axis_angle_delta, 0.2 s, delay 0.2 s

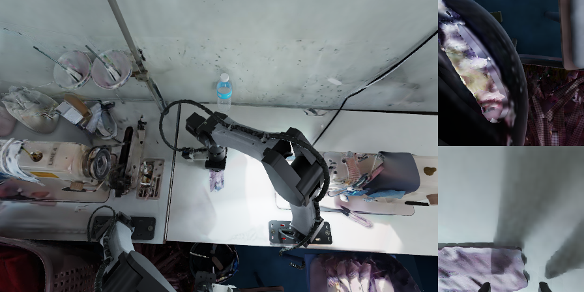R 216 -12 18, -13 -3 -99, 99 -8 -13, 34. L -165 19 -116, 14 0 -99, -98 13 -14, 6. Camera -21 -18 782, 38 0 -93, 2 -100 1

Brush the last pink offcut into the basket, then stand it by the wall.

right position: 0.2 0.3 -1.6; rotation: 0.22 -0.55 0.81 2.2; gripper: 3.4
left position: 0.0 0.0 0.0; rotation: 0.83 -0.30 0.46 0.1; gripper: 0.0
